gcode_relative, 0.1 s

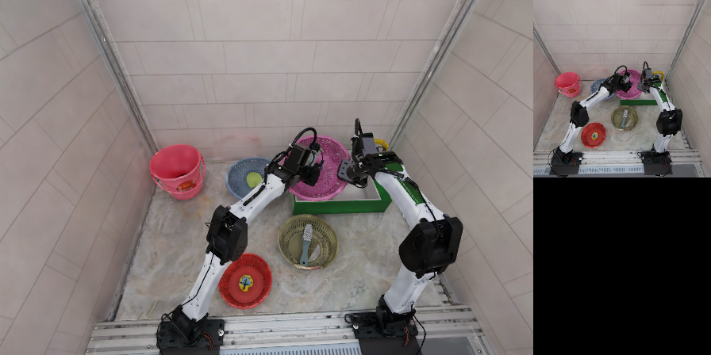R 450 -236 220, 51 9 -86, 29 92 27, 12. L 488 -137 207, 52 -63 -57, 68 71 -16, 26. Camera -126 82 909, 65 -3 -76, -4 -100 1

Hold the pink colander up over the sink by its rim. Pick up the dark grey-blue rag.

T1 G91 G1 X5.7 Y0.4 Z2.0 A0.0 B0.0 C0.0 S0.0
T2 G91 G1 X-4.5 Y-5.8 Z-17.4 A0.4 B2.5 C-1.3 S0.0
